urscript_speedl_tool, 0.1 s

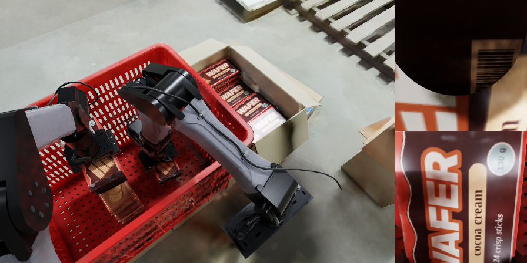R -143 845 376, -11 97 23, 88 -2 48, 77. L -275 643 286, -7 99 11, 86 1 50, 76. Camera 911, 0 87 50, 100 0 0

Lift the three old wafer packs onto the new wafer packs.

speedl(in_tool([-0.019, 0.004, 0.037, 0.00, 0.00, 0.00]), a=5) # right
rq_move(56) # right
speedl(in_tool([0.000, 0.000, 0.000, 0.00, 0.00, 0.00]), a=5) # left
rq_move(55) # left
